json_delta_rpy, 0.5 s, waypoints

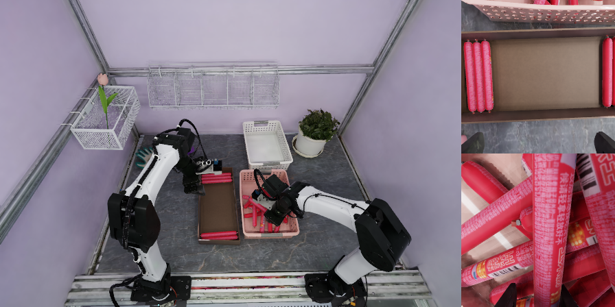R 234 -106 37, 9 15 -98, 77 -63 -3, 35. L 323 164 169, 0 -38 -92, -100 -2 1, 93. Camera -113 67 870, 64 -1 -77, -2 -100 0

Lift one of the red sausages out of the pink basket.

{"right": {"position": {"x": 4.6, "y": -2.1, "z": -0.8}, "rotation": {"roll": 0.3, "pitch": -2.0, "yaw": -0.9}, "grip": 0.10}, "left": {"position": {"x": 0.1, "y": 0.2, "z": 0.0}, "grip": 0.96}}
